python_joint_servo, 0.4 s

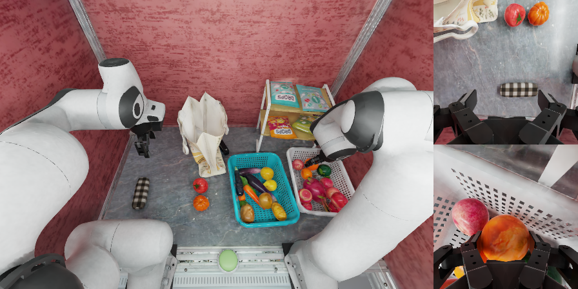R joints 24 13 -41 -148 61 156 -137, 427 -449 59, 22 16 -96, 36 -93 -7, 60. L joints 1 -41 0 -152 0 111 45, 333 309 318, 1 -1 -100, -100 -2 -1, 85. Camera -115 71 870, 64 -2 -77, -1 -100 1
right.servo_j([0.427, 0.229, -0.720, -2.580, 1.065, 2.725, -2.400])
right.gripper.move(0.060)
left.servo_j([0.010, -0.723, 0.003, -2.650, -0.006, 1.941, 0.784])
left.gripper.move(0.085)

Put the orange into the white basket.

right.servo_j([0.435, 0.199, -0.736, -2.594, 1.017, 2.729, -2.366])
right.gripper.move(0.072)
